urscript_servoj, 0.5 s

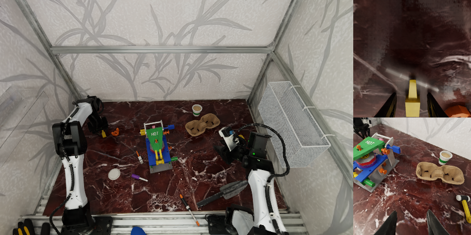R joints -15 55 40 -29 -45 -36, 283 -261 201, 67 54 -51, 63 -77 1, 43. L joints 8 144 124 -70 0 -20, 481 364 13, -1 0 -100, 46 -89 0, 42. Camera -121 -72 892, 63 0 -78, -1 -100 0
servoj([-0.2669, 0.9685, 0.6957, -0.5148, -0.7779, -0.6245]) # right
rq_move(139) # right
servoj([0.1352, 2.5213, 2.1689, -1.2207, 0.0035, -0.3404]) # left
rq_move(141) # left

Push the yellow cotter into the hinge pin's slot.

servoj([0.1352, 2.5150, 2.1689, -1.2207, 0.0036, -0.3404]) # left
rq_move(142) # left
